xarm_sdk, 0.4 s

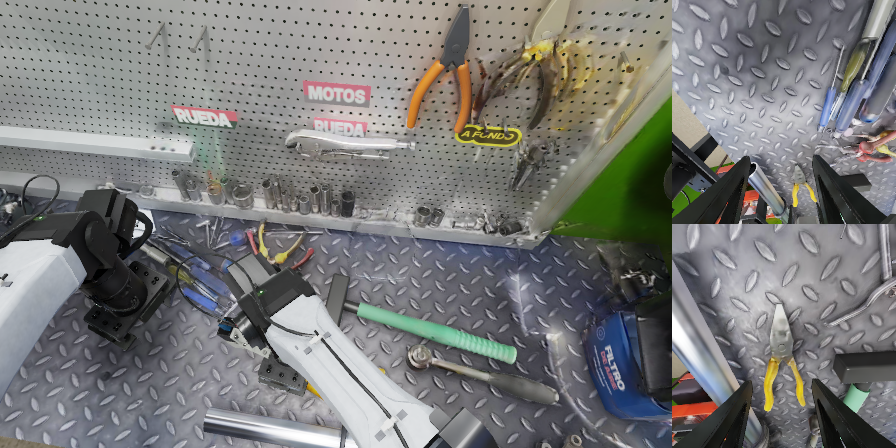R 275 61 75, -2 -1 -100, 99 -16 -1, 62. L 298 296 122, -2 0 -100, 95 -32 -2, 65. Camera 131 -21 724, 54 7 -84, 13 -99 0
right.set_servo_cartesian([274.6, 61.4, 75.0, -179.2, 0.6, 81.0])
right.set_gripper_position(571)
left.set_servo_cartesian([297.5, 295.8, 122.0, -179.1, 0.4, 71.6])
left.set_gripper_position(601)

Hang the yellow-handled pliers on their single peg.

right.set_servo_cartesian([272.9, 58.6, 46.5, -179.2, 0.7, 81.6])
right.set_gripper_position(575)
left.set_servo_cartesian([297.6, 295.9, 121.8, -179.1, 0.3, 71.6])
left.set_gripper_position(605)
